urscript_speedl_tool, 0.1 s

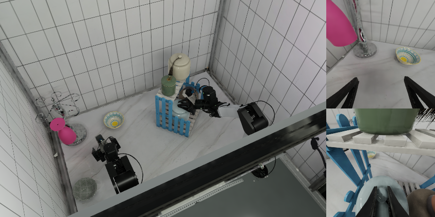R 94 1142 929, -92 29 25, 26 -1 96, 22. L -331 1222 715, -53 34 78, 80 -10 59, 93. Camera 1333, 0 79 62, 100 0 0

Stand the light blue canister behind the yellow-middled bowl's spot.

speedl(in_tool([0.000, 0.000, 0.000, 0.00, 0.00, 0.00]), a=5) # right
rq_move(204) # right
speedl(in_tool([0.000, 0.000, 0.000, 0.00, 0.00, 0.00]), a=5) # left
rq_move(0) # left
